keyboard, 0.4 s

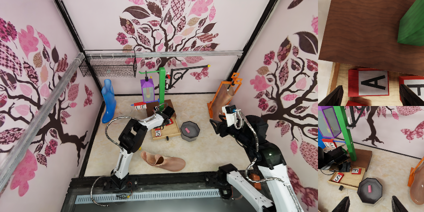R 296 550 366, -38 39 84, 91 0 42, 54. L -1 854 536, -17 86 48, 93 -1 36, 81. Camera 911, 0 77 64, 100 0 0

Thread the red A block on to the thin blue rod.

R> x1
